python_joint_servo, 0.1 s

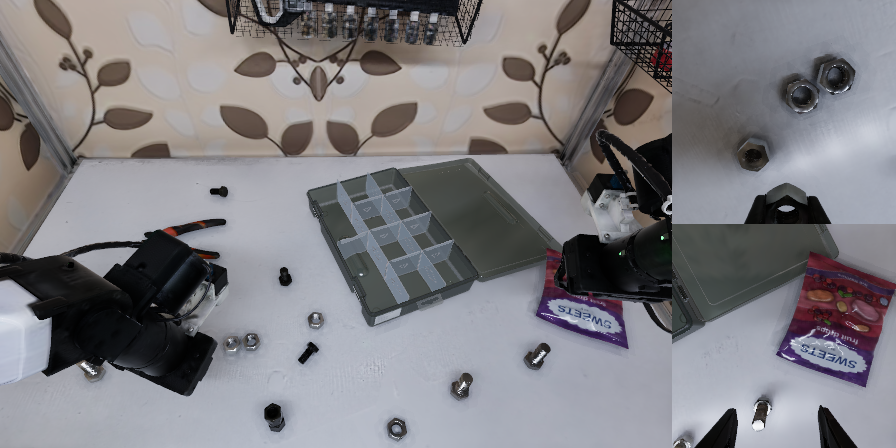R joints -8 74 58 -50 1 0, 296 -345 142, 40 -6 -91, -14 -99 0, 50. L joints -33 80 47 -45 -4 -9, 232 168 60, 21 -7 -97, -40 -92 -2, 23. Camera 10 -13 571, 68 -2 -74, -3 -100 0
right.servo_j([-0.131, 1.299, 1.020, -0.873, 0.012, 0.006])
right.gripper.move(0.050)
left.servo_j([-0.580, 1.402, 0.825, -0.783, -0.064, -0.155])
left.gripper.move(0.023)

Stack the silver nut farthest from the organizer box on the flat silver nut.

right.gripper.move(0.049)
left.servo_j([-0.513, 1.399, 0.865, -0.825, -0.026, -0.067])
left.gripper.move(0.011)
